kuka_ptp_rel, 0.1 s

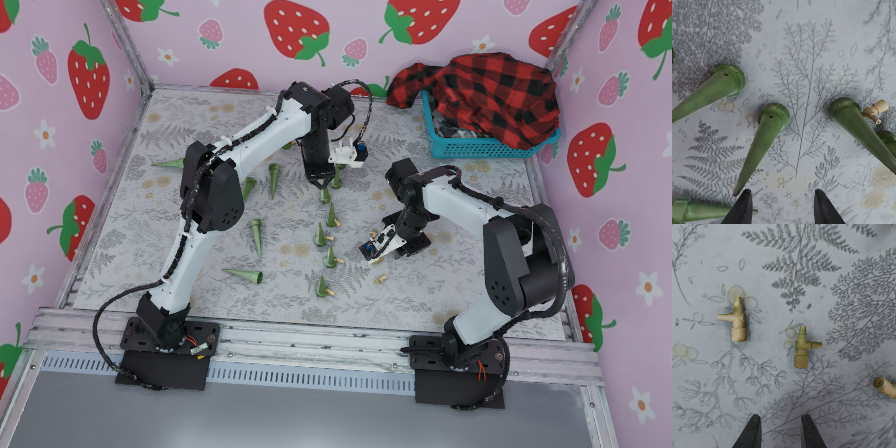R joints 26 90 55 -56 -9 -99, 216 -173 51, -9 13 -99, 83 56 0, 22. L joints -37 135 131 -83 4 38, 367 11 106, 0 -8 -100, -97 -24 2, 35. Camera -186 -38 876, 49 1 -87, 6 -100 2

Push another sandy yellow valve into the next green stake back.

R: PTP_REL {A1 0.70, A2 0.29, A3 0.05, A4 0.43, A5 0.03, A6 0.77}
R: GRIP(23.4)
L: PTP_REL {A1 -0.04, A2 0.05, A3 0.07, A4 -0.04, A5 -0.08, A6 -0.11}
L: GRIP(35.4)
